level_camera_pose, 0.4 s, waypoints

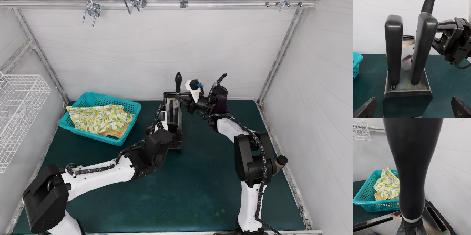R 11 611 642, -90 2 43, 43 -6 90, 10. L -30 639 497, 19 27 94, 98 -15 -16, 92. Camera 878, 0 76 65, 100 -1 0
R503653411410502543543494590010 L492660374519527594598485484092

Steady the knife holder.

R502660412409506542542501591000 L492662375507526596600497494093
